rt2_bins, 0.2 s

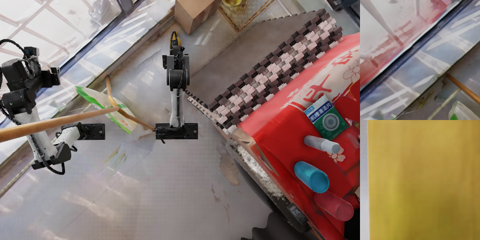R 388 -227 -790, 36 2 -93, 5 -100 -1, 94. L 271 275 -268, 47 -1 -88, 0 -100 1, 93. Camera 158 -199 852, -7 -3 -100, 0 -100 3

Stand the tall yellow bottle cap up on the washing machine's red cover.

0 128 128 123 129 128 129 0 128 128 128 128 128 128 0
